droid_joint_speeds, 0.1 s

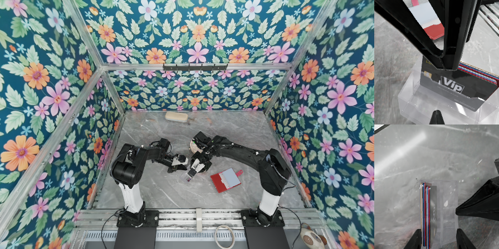R joints 46 106 80 -51 -26 -94, 217 24 109, -19 44 -88, 62 74 24, 39. L joints -17 107 50 -26 60 81, 241 78 53, -21 -84 -50, -97 23 2, 0. Camera -110 62 911, 62 0 -78, 0 -100 0

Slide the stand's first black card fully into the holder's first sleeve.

[-0.01, -0.02, -0.02, 0.02, 0.01, 0.02, 0.59, 0.00, 0.02, 0.02, -0.01, 0.00, 0.01, 1.00]
